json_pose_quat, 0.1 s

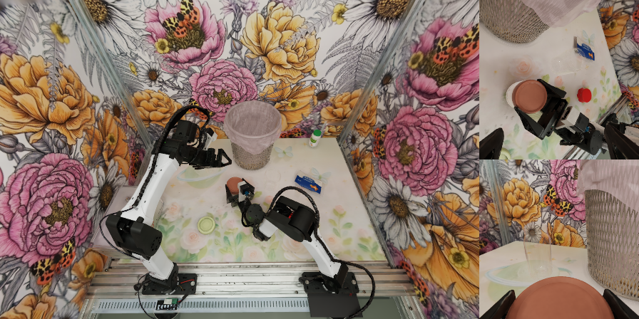R 374 56 116, 91 40 14, 41 -91 -7, 83. L 364 111 292, 28 -64 -71, -35 -76 55, 95. Camera -109 30 909, 62 1 -78, -1 -100 -1
{"right": {"position": [0.374, 0.056, 0.116], "rotation": [0.182, -0.647, -0.111, -0.732], "gripper": 0.083}, "left": {"position": [0.364, 0.111, 0.292], "rotation": [0.323, 0.918, -0.120, 0.196], "gripper": 0.095}}

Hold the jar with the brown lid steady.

{"right": {"position": [0.371, 0.053, 0.086], "rotation": [0.156, -0.683, -0.141, -0.699], "gripper": 0.068}, "left": {"rotation": [0.323, 0.918, -0.119, 0.196]}}
